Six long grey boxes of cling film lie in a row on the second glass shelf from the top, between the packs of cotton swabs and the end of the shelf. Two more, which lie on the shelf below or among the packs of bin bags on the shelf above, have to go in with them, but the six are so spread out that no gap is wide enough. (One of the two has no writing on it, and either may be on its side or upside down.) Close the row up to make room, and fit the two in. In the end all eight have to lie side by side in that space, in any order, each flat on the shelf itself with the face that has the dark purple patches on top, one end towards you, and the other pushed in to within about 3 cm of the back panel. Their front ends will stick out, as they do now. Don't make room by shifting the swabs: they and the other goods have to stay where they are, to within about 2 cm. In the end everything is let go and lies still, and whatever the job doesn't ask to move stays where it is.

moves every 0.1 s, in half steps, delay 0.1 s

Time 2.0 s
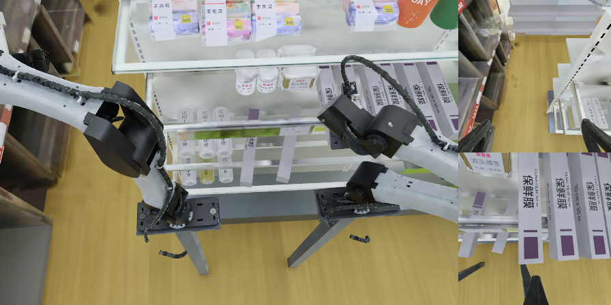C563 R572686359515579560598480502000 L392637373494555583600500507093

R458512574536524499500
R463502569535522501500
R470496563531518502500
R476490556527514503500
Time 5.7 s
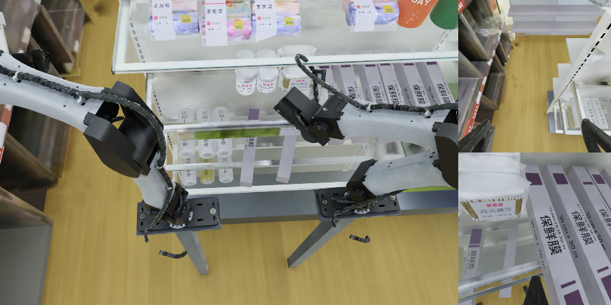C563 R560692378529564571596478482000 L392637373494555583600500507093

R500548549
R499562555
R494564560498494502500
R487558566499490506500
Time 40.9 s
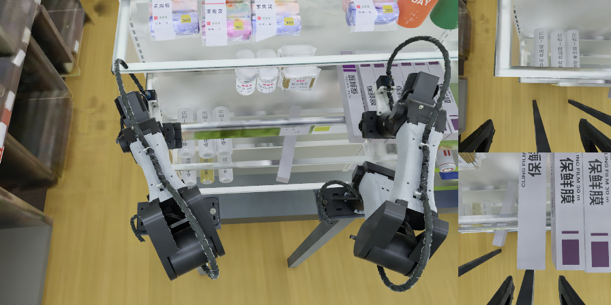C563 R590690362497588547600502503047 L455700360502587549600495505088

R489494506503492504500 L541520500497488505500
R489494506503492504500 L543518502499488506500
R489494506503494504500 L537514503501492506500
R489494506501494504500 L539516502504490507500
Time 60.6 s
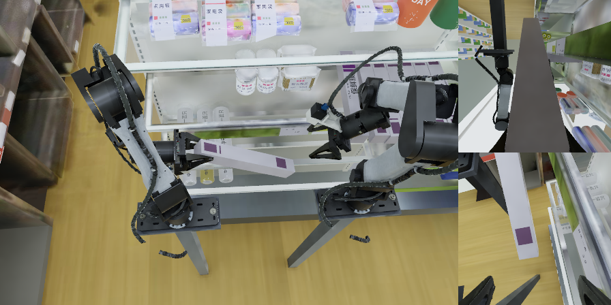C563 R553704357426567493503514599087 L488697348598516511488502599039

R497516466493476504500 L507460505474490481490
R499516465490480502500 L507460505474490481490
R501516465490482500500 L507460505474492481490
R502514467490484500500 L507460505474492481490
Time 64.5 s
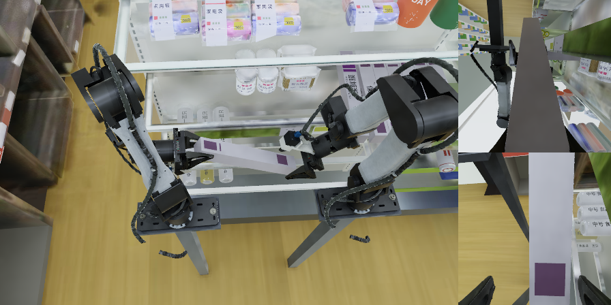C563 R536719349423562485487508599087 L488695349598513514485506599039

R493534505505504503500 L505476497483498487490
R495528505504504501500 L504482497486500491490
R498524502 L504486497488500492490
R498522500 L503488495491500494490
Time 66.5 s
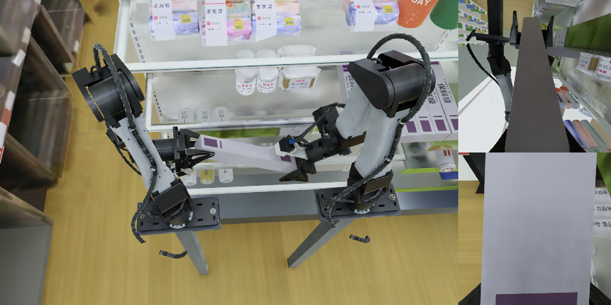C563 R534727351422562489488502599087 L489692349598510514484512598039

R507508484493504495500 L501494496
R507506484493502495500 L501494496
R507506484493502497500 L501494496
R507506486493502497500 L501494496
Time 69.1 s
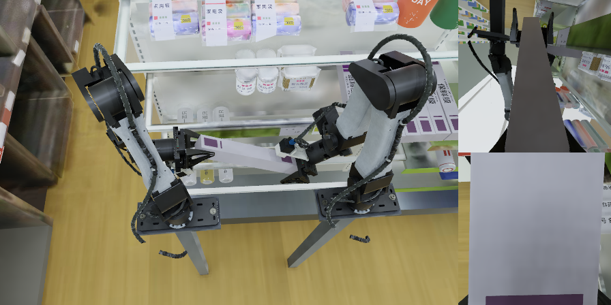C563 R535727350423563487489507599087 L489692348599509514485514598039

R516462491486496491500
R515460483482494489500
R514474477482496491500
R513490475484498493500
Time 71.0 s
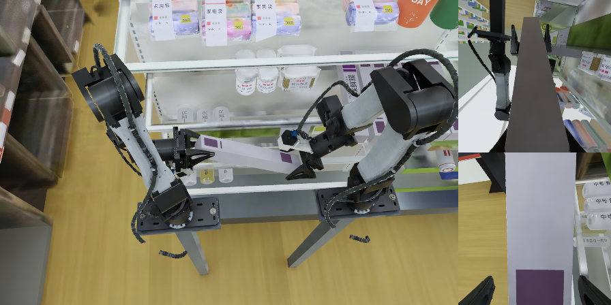C563 R537720349427565480488516598087 L489692348599509513485514598039

R502500498500500500460
R502500498500500500460
R502500498500500500460
R502500498498500500461
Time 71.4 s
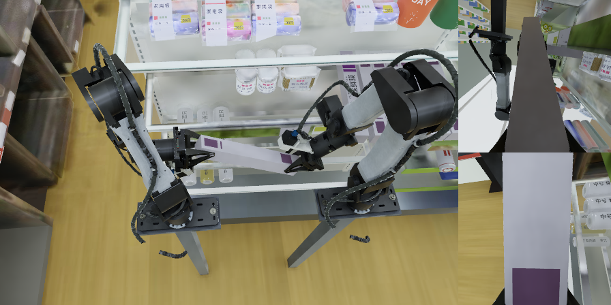C563 R537720349427566480488516598037 L489692348599509513486514598039

R502500498498500500466
R502500498498500500466
R502500498498500500466
hold
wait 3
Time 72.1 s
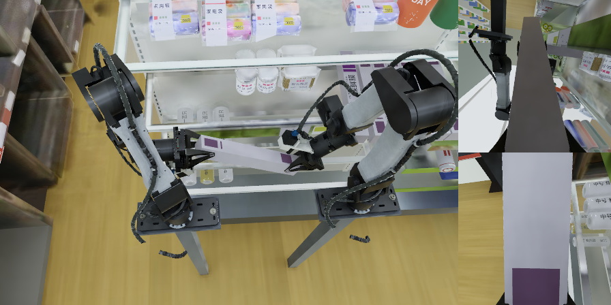C563 R537720349427565480488516598035 L489691348599509513486514598039

hold
L498502502500498500540
L498502502500498500540
L498502502500500500536
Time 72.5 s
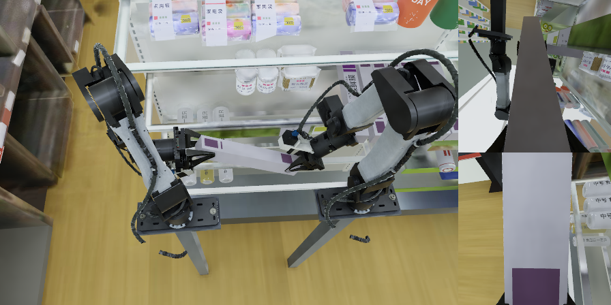C563 R538720349428566480488516598035 L489691348599509513485515598060

R494494501 L500504500
R493492504 L500506498
R493492504 L498508498
R493492504 L498508498505502503500
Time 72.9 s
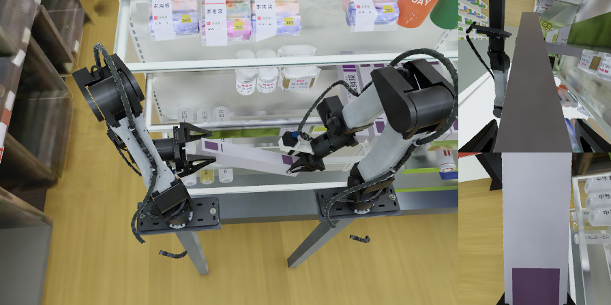C563 R539721348429567479488517598035 L489691348599507514485516597080

R493492504 L500508498505502503500
R493492504 L500508498505502503500
R493492504 L500508498505502503500
R493494504 L483512497504504507500
R493494504 L469516496502506512500
R493494504 L456518492499508515500
R495494503 L451520487497510517500
R495494503 L451520479493512518500
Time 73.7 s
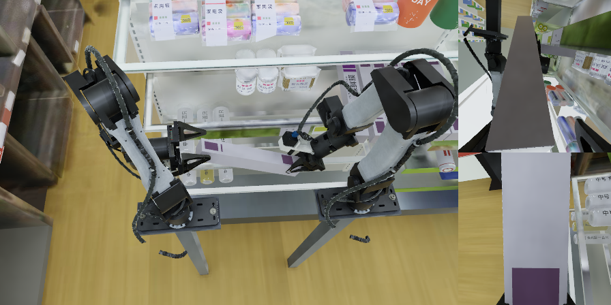C563 R538721348429567480488517598035 L483692350598511517482515597080

R495494503 L452522473491514518500
R494494501 L451522471491514518500
R494494501 L451520469491516518500
R495476507500510502490 L449520467490514520500
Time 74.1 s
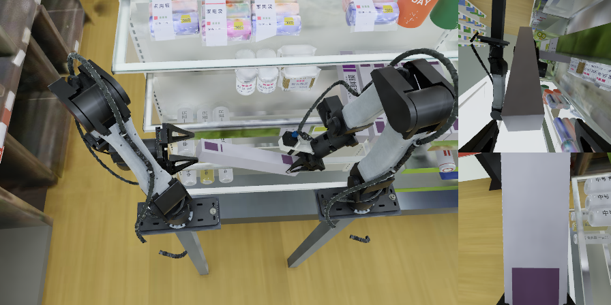C563 R538721348429567480488517598035 L477693348597516516481517597080

R497460515500520498490 L446522464488514521500
R500438520499532494490 L461518469489514516500
R505430517493542487490 L477514476493514514500
R512432508486550482490 L490510482494512511500
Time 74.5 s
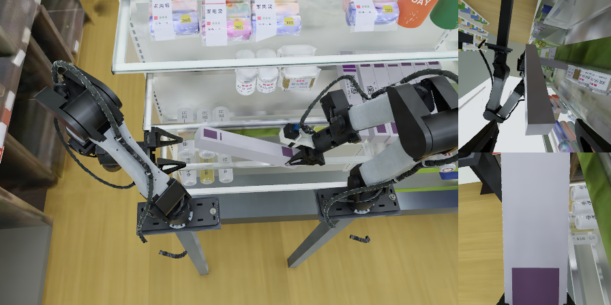C563 R538713352426567490496511599035 L470695346597522514482520596080

R517438505482556479490 L495510485496510509500
R525442505479560478490 L494510489498508509500
R529442513484564479490 L494510491500508508500
R532436518488564480490 L494510491500506508500
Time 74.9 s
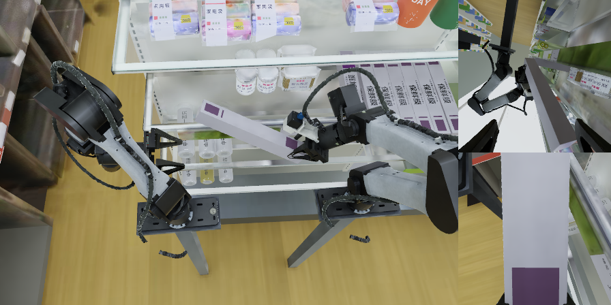C563 R539702352430571504520514597035 L469695345597523512483522596080

R537434521492566481490 L494510491500506508500
R544436524494566481490 L494510491500506508500
R550438525496568480490 L494510491500508508500
R556442526500568482490 L494510491500508508500
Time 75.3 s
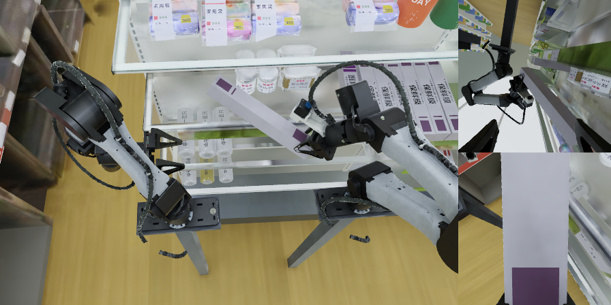C563 R544692351438576518546517587035 L469695345597523511483522596080

R558444527503568483490 L495508493502506508500
R565450530507570482490 L495508495502504508500
R567452531509570484490 L495508497502504508500
R571454537511570486490 L495508497502504508500
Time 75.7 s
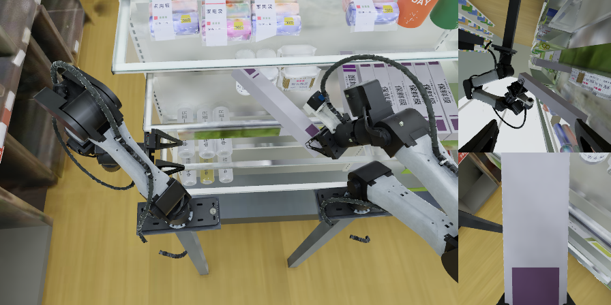C563 R551686350451582529569516571035 L470695344597523510485523596080

R573454540514570487490 L495508497502504508500
R574458544518570486490 L495508497502504508500
R575460548520570488490 L495508497502504508500
R576466552522570487490 L495508497504504507500
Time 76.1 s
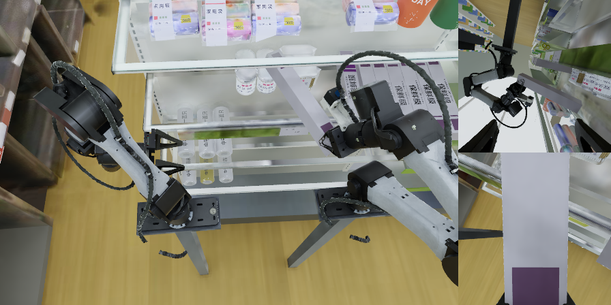C563 R560684349466587537586513549035 L470695344597523510485523596080

R576468554522570487490 L496508499504502507500
R576470556524570487490 L496508501503502505500
R574472557524566487490 L496508501
R560470553526552489490 L496508503
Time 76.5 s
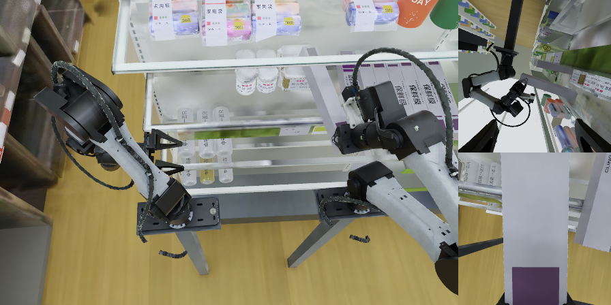C563 R569685351482589542597509522035 L469695343597525509486523596080

R555474550524546489490 L495508503
R550478547522542487490 L495508503
R548480548522540487490 L495508503
R548482546522538486490 L496508501
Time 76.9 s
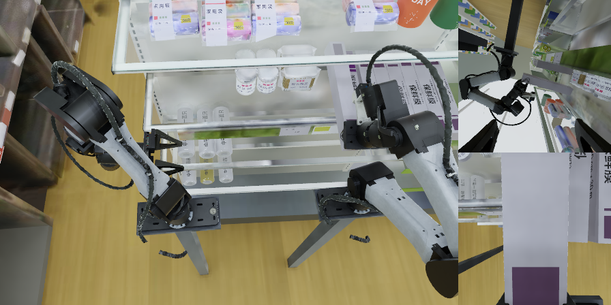C563 R574685352492589545600507504035 L469695343596525508486523596080

R540482545522530487490 L496508501
R531484541520520488490 L496508503
R522486538518512488490 L498506502
R515488536518506488490 L498506502
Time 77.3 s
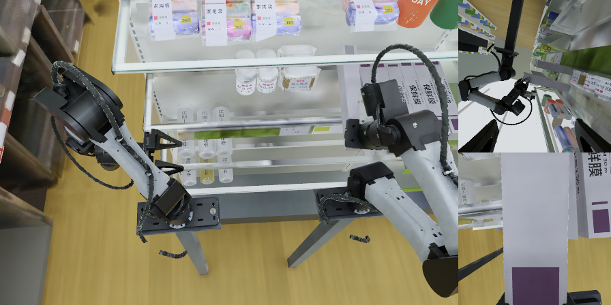C563 R577686352497590544600505496035 L469695343596525508486523596080

R513490534516504491490 L496506503
R513488534518504490490 L496506503
R513484536520504490490 L496506503
R514480538520506490490 L498506502
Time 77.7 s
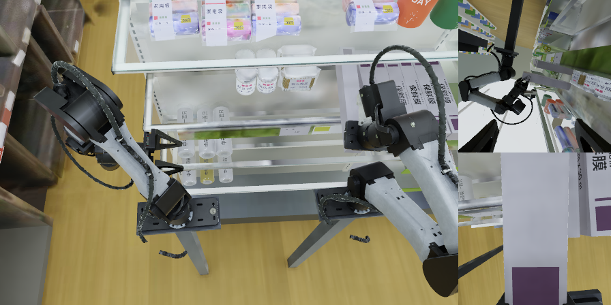C563 R577688352497591542600505497035 L469695343596525508486523596080

R514478538523506491490 L498506502
R514478540523506491490 L498506502
R514478540523506491490 L498506500
R514478540523506491490 L498504500
R514478540523506491490 L498504500
R514478540522506489490 L498504500
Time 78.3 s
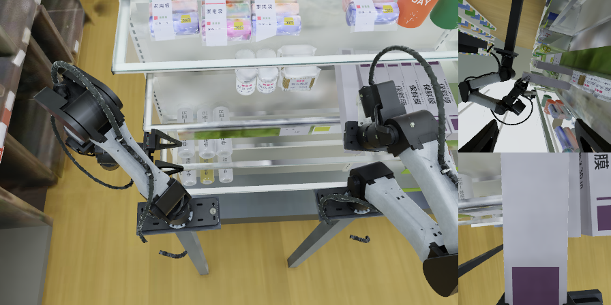C563 R577688352497591542600505497035 L469696344596526508486522596080

R516478538520506490490 L498504502
R517480535520508490490 L498504502
R517480533518508490490 L498504500
R517480533518508490490 L498504500
R517480533518508490490
R517480533518508490490
R517480533518508490490
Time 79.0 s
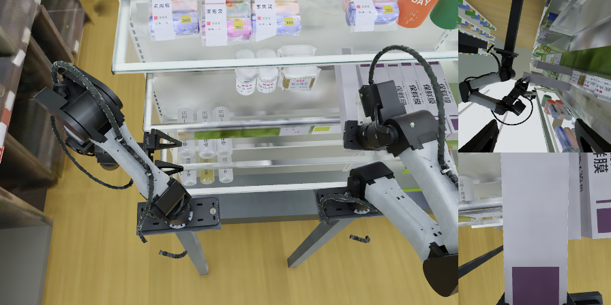C563 R577687353497590543600504497035 L469696344596526508486522596080

R514482532519506492490
R511484524515506493490
R509488516509504496490
R506492509505504497490
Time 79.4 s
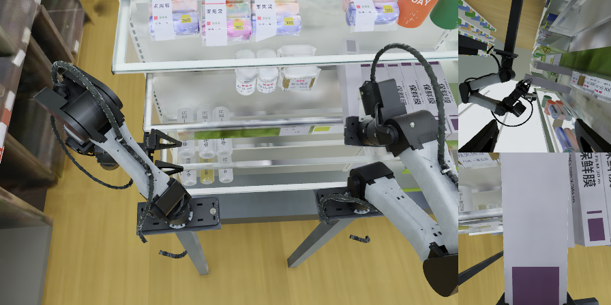C563 R578686355500588548600502496035 L469696344596526508486522597080

R505494507505502497490
R505494507
R505494507
R505494507
R505494507
R505494507
R504494507
R503494505
R505494505
R505494505
R503494505
R489496514496500501490
R476498521488498502490
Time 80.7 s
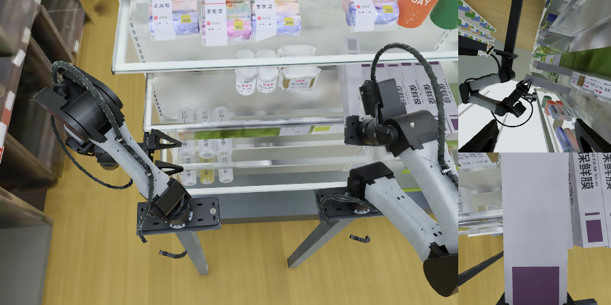C563 R578686356501588548600501496035 L469696344596527508486522597080

R465502531486492503490
R461500538493488505490
R473508538504490507490
R484516534507492505490
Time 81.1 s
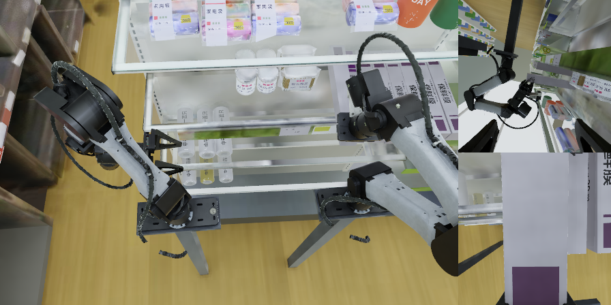C563 R574689358500593538600500500035 L469696344596527508486522597080

R494530530507494505490
R499544527
R499550525
R495546527504496501490
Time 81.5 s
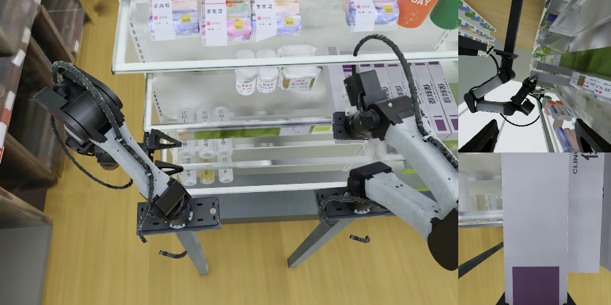C563 R574695362499592539600501502035 L469696344596527508486522597080

R493526526507496503490
R495522525507498503490
R496520523507500503490
R498526519
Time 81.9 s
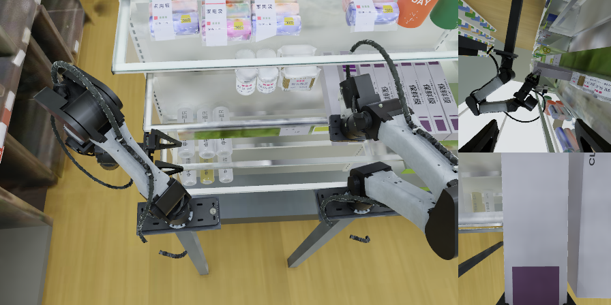C563 R574702364499593538600500503035 L469696344596527508486522597080

R498518513
R498514513502502502490
R498512513
R500514510
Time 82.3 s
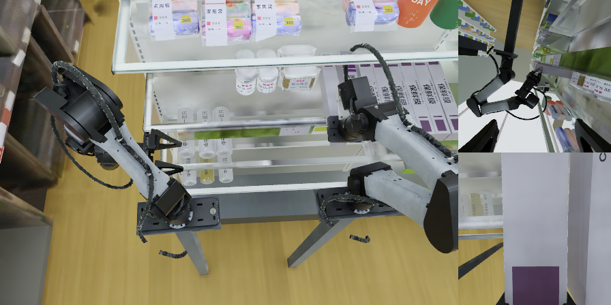C563 R574705366499593538600500502035 L469696344596527508486522597080

R503518505500502500490
R504516507500504500490
R502516508
R502514502
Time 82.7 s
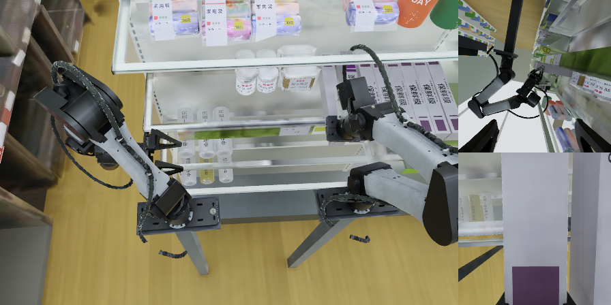C563 R574707368499592539600500502035 L469696344596527508486522597080

R505512495
R506510491
R506510491
R506510491494502499490
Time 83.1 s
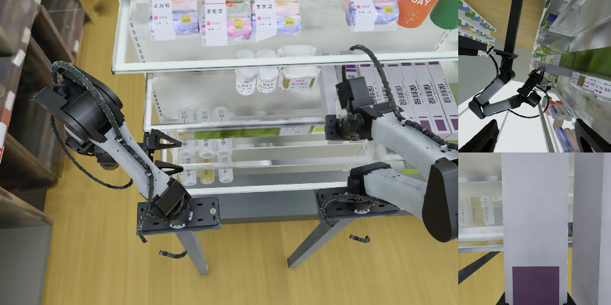C563 R573708369499592540600501502035 L469696344596527508486522597080

R506510489494502499490
R506510489494502499490
R506510487494502499490
R504508487494502499490
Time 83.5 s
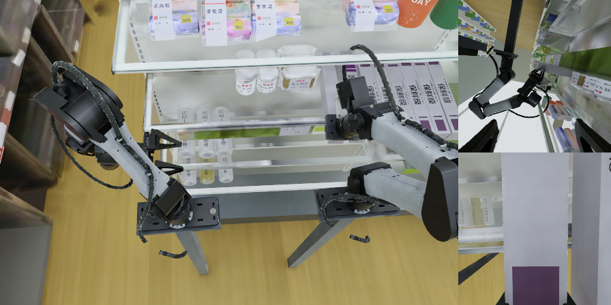C563 R574708369499592540600501501035 L469696344596527508486522597080

R504510487494502499490
R504508487494502499490
R506510487494502499490
R506510487494502499490
R509508486494504499490
R516508487494506499490
R516508487494506499490
R511508486494504499490
R505508485494502499490
R503508485494500499490
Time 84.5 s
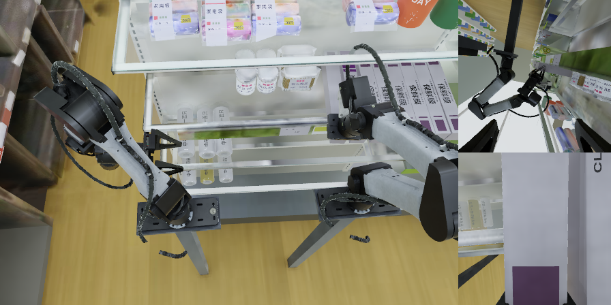C563 R575708369500592540600501498035 L469696344596527508486522597080

R503508485494500499490
R503508485494500499490
R503508485494500499490
R503508485494500499490
R503508485494500499490
R503508485494500499490
R503508485494500499490
R504508487494500499490
R502508487494500499490
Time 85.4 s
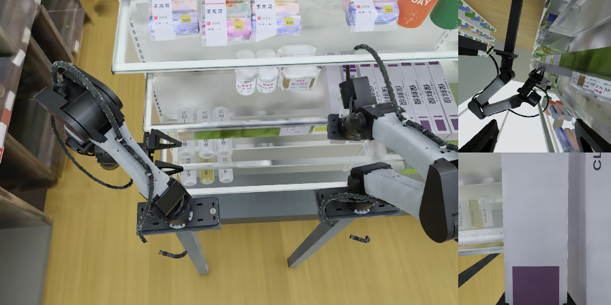C563 R575708369500592540600501498035 L469696344596527508486522597080

R502508489494500499490
R502508489494500499490
R502508489494500499490
R502508489494500499490
R502508489494500499490
R502508489494500499490
R502506489
R502506489
R502504491
R502506491
R502506491
R502504491
R502504491
R502504491
R500506492
R500504492
R500504492
R500504492496500499514
R500504492496500499514
R500504492496502499512
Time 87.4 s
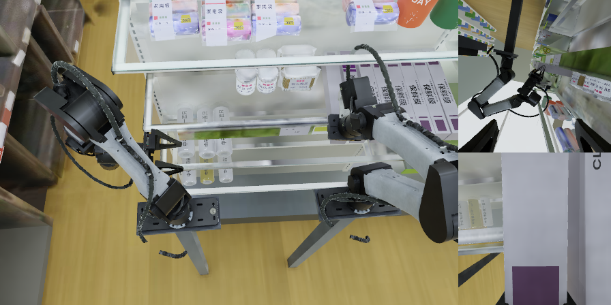C563 R575708368500592539600501498041 L469696344596527508486522597080

hold
hold
R501498504
R500484500
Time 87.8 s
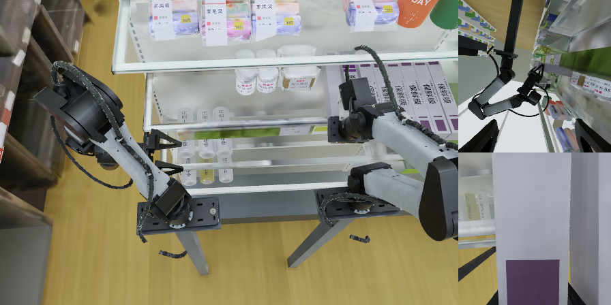C563 R576709367501593536600500498048 L469696344596527508486522597080

R501472496
R502454489
R502438487
R501430485
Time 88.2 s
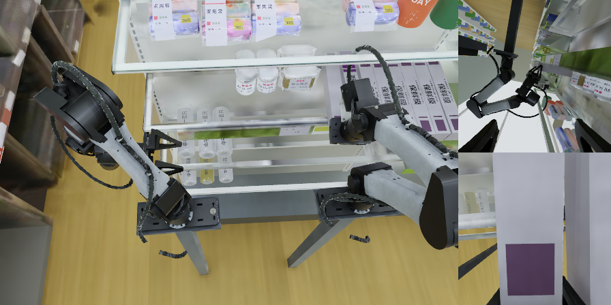C563 R576706364501594535600500498048 L469696344596527508486522597080

R500430482
R497442472498500498500
R493450467
R481466465497502496500
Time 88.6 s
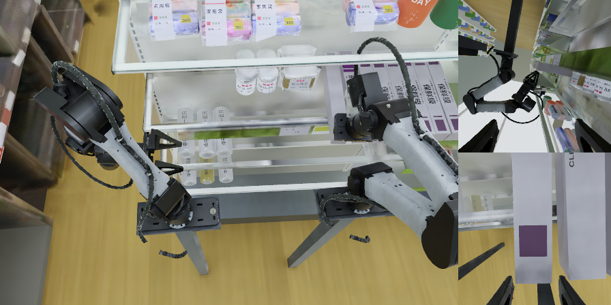C563 R576697362500593537600500499048 L469696344596527508486522597080

R471476465497504496500
R460482471501506496500
R459480480503512495500
R474480493505516497500
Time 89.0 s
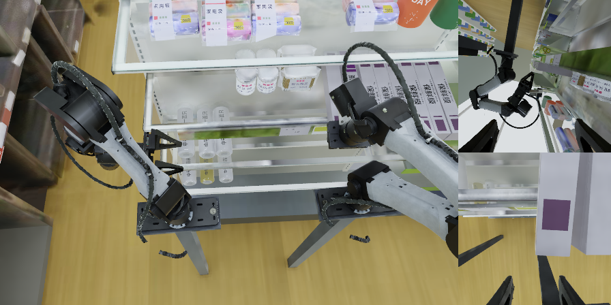C563 R568695354500594533600498506048 L469696344596527508486522597080

R478480500508520498500
R478482504510518500500
R472480503510512500500
R475482507511512502500
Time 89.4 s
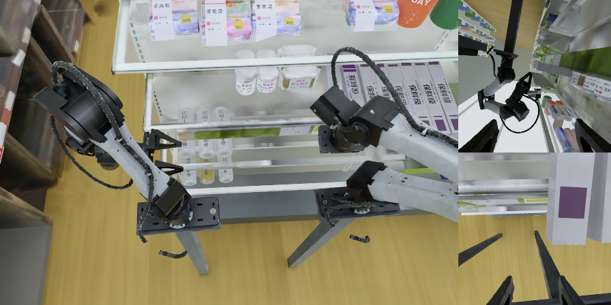C563 R565695352503594533600495503048 L469696344596527508486522597080

R477480509511512502500
R482480510511510502500
R480480514509508506500
R481480518510508510500
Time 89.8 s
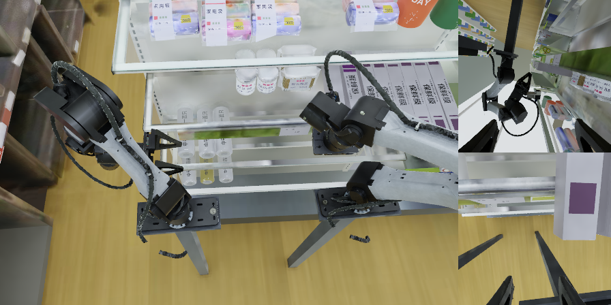C563 R562695351505594533600495500048 L469696344596527508486522597080

R478478521511506514500
R478478521511504512500
R479480518511504512500
R483480516510502510500
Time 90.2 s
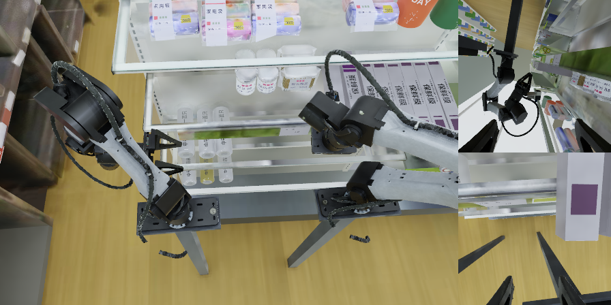C563 R561695351504594534600496499048 L469696344596527508486522597080

R485480515510502508500
R486482513507502507500
R486482513507504507500
R487482515507504507500
R487482515508502509500
